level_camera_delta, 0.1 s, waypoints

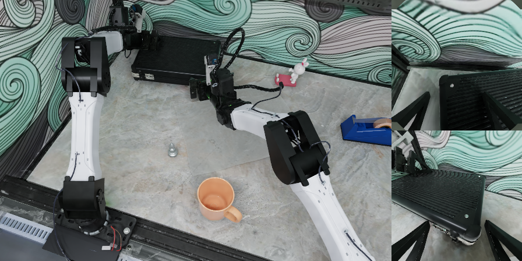R 37 655 697, -25 29 92, 97 1 26, 96. L -179 636 888, 38 54 75, 92 -19 -33, 96. Camera 703, 0 81 59, 100 0 0

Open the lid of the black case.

R497536500493498496500 L515506497499500500500
